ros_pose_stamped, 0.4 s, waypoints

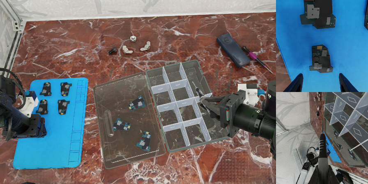R 245 -148 190, 55 71 -45, -47 -19 -86, 13. L 220 372 28, 2 0 -100, 3 -100 0, 59. Camera 5 -9 726, 46 6 -89, 1 -100 -6
right_pose: {position: {x: 0.2454, y: -0.1481, z: 0.1899}, orientation: {x: -0.764, y: 0.376, z: -0.105, w: 0.513}}
right_gripper: {position: 0.0129}
left_pose: {position: {x: 0.2205, y: 0.3717, z: 0.0279}, orientation: {x: 1.000, y: 0.015, z: 0.011, w: 0.001}}
left_gripper: {position: 0.0590}

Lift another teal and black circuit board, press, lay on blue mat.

right_pose: {position: {x: 0.2479, y: -0.1477, z: 0.1974}, orientation: {x: -0.761, y: 0.372, z: -0.111, w: 0.519}}
right_gripper: {position: 0.0000}
left_pose: {position: {x: 0.2155, y: 0.3705, z: 0.0248}, orientation: {x: 1.000, y: 0.015, z: 0.012, w: 0.001}}
left_gripper: {position: 0.0596}
